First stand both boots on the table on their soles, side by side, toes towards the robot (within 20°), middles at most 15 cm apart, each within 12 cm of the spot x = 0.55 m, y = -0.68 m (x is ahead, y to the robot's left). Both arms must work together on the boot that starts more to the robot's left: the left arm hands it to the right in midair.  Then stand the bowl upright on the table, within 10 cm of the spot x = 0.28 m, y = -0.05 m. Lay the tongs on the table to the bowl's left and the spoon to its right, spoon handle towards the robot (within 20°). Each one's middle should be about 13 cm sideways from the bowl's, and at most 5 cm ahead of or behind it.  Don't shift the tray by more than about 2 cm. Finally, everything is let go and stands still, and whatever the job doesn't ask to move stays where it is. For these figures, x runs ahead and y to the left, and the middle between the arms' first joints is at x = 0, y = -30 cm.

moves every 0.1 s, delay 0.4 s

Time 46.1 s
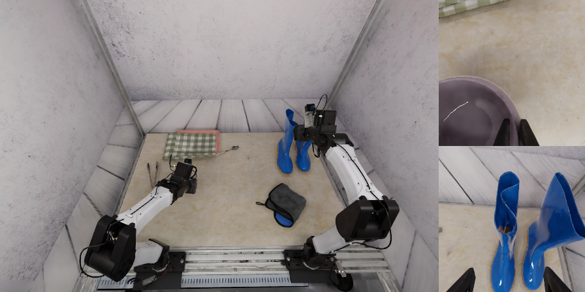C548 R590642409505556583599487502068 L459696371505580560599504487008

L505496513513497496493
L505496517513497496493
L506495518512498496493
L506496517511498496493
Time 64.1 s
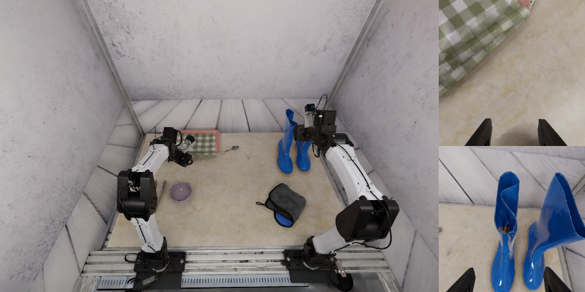C548 R590642409505556583599487502068 L458690404534586538578496438042

L534517532504514497500
L529517524503512497500
L529520522502512497500
L528520523502512498500
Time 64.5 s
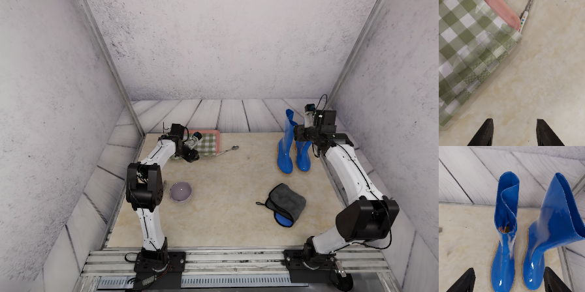C548 R590642409505556583599487502068 L467692413540584538572497430035

L530520526503512498500
L529523520501512498500
L524525512500511498500
L519524509499509499500
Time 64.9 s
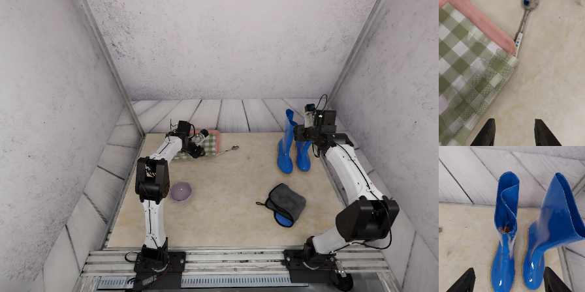C548 R590642409505556583599487502068 L474694421545581537565499424035

L515524506499508499500
L513522505499507499500
L512522503498507499500
L512522503498506499500
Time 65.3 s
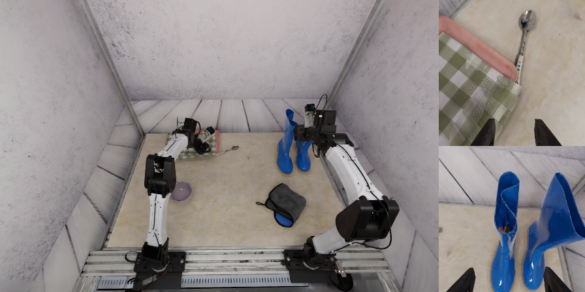C548 R590642409505556583599487502068 L482697429550578537558501419035

L512522503498506500500
L512523501498506500500
L511522500498506500500
L509521498497505500500
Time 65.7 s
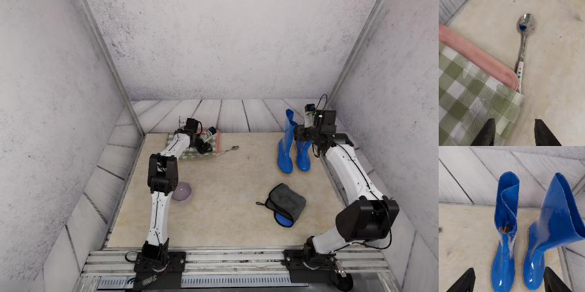C548 R590642409505556583599487502068 L484699432552577536555502416035

L507519498497504500500
L506518497497504500500
L506518497497504500500
L506518496497503500500
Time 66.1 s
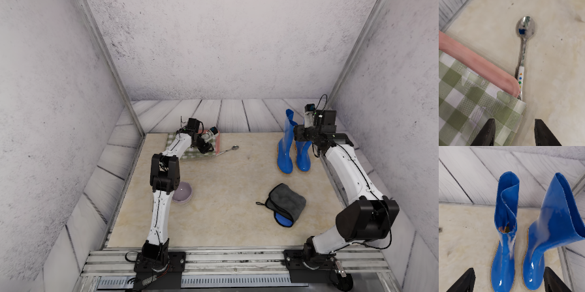C548 R590642409505556583599487502068 L486700433553577535552503415035

L504517496497503500500
L503511497
L501506498
L500502499
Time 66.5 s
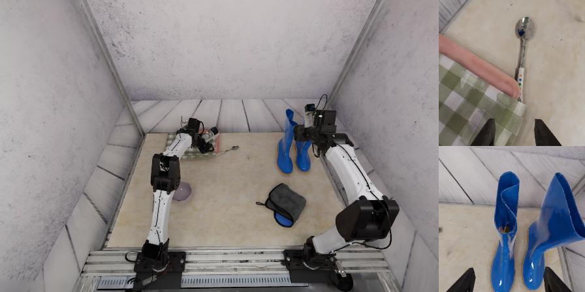C548 R590642409505556583599487502068 L487702434554577534551502414035

hold
hold
hold
L513500505503496501494
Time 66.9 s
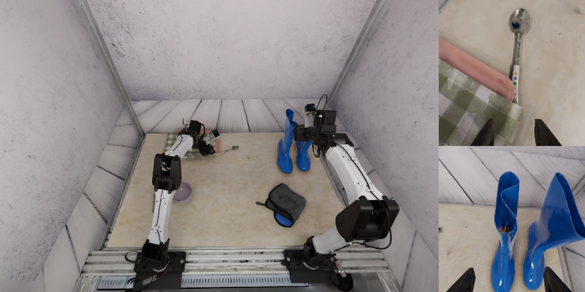C548 R590642409505556583599487502068 L488705433554578531549500413035

L527501510506494503494
L538503515508491504493
L542505518509489505500
L535510522509486505494
L527511527509485505500
L517514528509486504500
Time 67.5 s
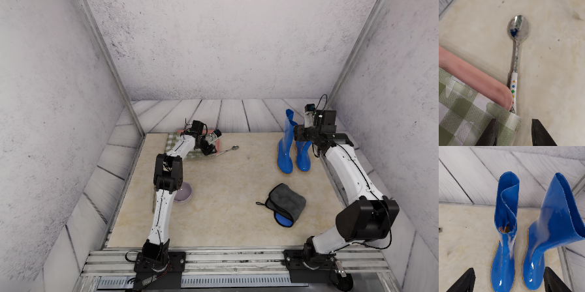C548 R590642409505556583599487502068 L495704433554577535550504413028

L510514528508488503500
L502511523506490502500
L498510521505491502500
L498508518505493501500
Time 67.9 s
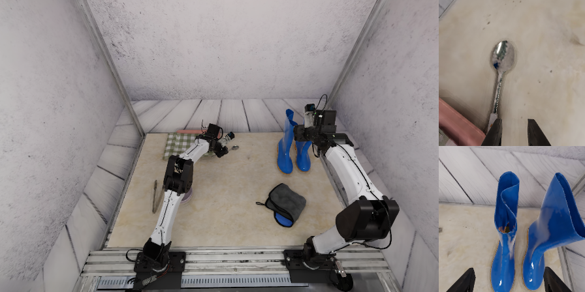C548 R590642409505556583599487502068 L510709435549577541554511416022

L498506517505494501500
L498506516504495501500
L498504514504495501500
L498504513504495500500
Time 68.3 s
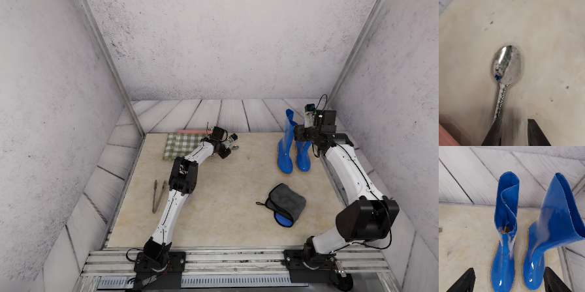C548 R590642409505556583599487502068 L511715439545577545557514419022

L497507511503495501500
L498509511502496501500
L497511510501496501500
L496511507501496502500
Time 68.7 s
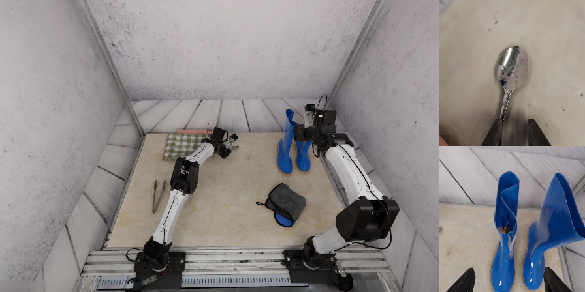C548 R590642409505556583599487502068 L511717441545576547558515420022

L495511504500496502500
L494511503499496502500
L494511503499496502500
L494511503499496502500
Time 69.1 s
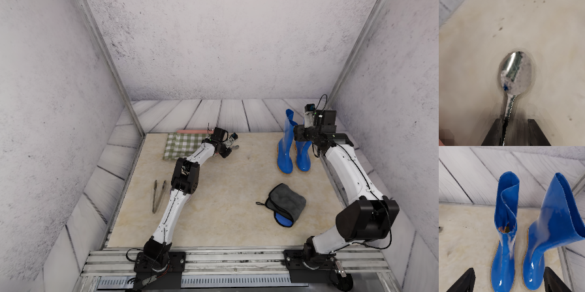C548 R590642409505556583599487502068 L512717443546574549559516421022

L494511503499496502500
L495510502499496502478
L495509501499497502478
L496506500499498502491
L497506499499499502492
L497506498499499502492
